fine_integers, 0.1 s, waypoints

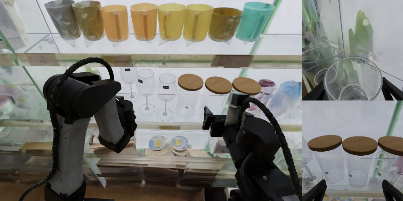R 267 -210 132, 99 1 -13, 1 -100 -1, 92. L 374 222 54, 73 68 -2, 68 -73 -1, 86. Camera -88 0 513, 72 4 -69, 4 -100 -1
26688,-21011,13233,-23496,1,-20662,9249,37447,22158,5395,-18067,-6986,-17568,8609

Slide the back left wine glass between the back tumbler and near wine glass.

26686,-21028,13243,-23583,-63,-20622,9320,35994,21107,5602,-17943,-7051,-17392,8615
